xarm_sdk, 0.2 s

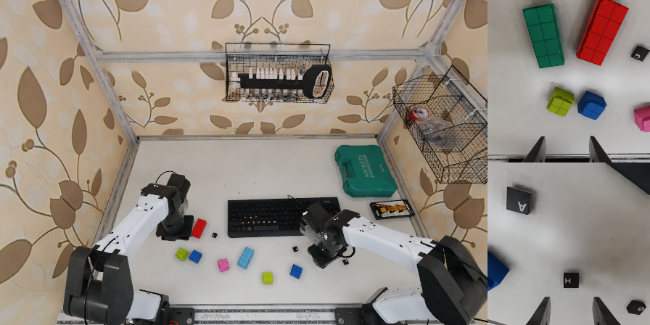R 171 -188 40, 0 -1 -100, 51 -86 0, 36. L 218 262 103, -2 0 -100, 0 -100 0, 36. Camera -123 52 905, 63 1 -78, 0 -100 -1
right.set_servo_cartesian([170.6, -188.5, 40.4, 179.8, 0.4, 30.5])
right.set_gripper_position(321)
left.set_servo_cartesian([218.1, 261.6, 103.2, 180.0, 1.0, -0.1])
left.set_gripper_position(326)

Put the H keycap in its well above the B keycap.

right.set_servo_cartesian([170.3, -188.8, 38.5, 179.7, 0.8, 30.5])
right.set_gripper_position(326)
left.set_servo_cartesian([218.2, 261.5, 103.3, 180.1, 1.0, 0.0])
left.set_gripper_position(322)
